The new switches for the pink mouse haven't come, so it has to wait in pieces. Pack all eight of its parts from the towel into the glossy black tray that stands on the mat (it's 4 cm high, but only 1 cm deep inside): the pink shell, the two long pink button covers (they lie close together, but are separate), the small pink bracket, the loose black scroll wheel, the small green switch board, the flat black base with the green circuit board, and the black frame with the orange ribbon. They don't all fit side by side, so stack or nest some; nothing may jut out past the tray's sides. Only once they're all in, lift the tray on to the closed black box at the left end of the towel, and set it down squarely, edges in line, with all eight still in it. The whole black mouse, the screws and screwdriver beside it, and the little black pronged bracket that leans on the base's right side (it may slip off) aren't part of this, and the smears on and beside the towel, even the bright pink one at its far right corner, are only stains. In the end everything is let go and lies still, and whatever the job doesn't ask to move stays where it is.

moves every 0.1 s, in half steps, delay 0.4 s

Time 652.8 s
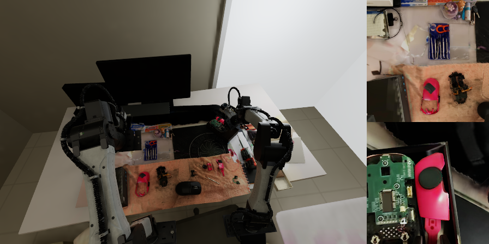C552 R559693397470586541580499561016 L444630326494589545599501510094

R499414492
R499376490
R492372463504506500500
R485380432506512499500
R481406397504518498500
R478436385502524498500
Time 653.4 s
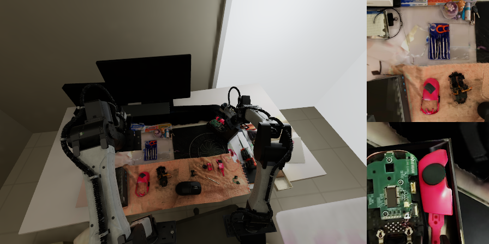C552 R559690396470588537580501561016 L444630326494589545599501510094

R478466385502530498500
R485478396506534497500
R488484402510536497500
R488486408515538496500
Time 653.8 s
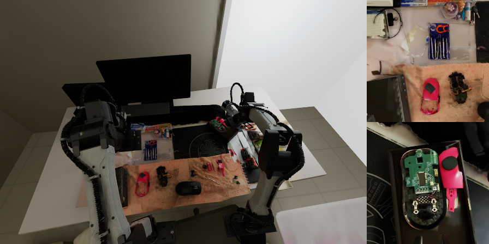C552 R556679382471588538581502558016 L444630326494589545599501510094

R488494408517540496500
R488502408517542496500
R490506408516544498500
R492508411516546498500
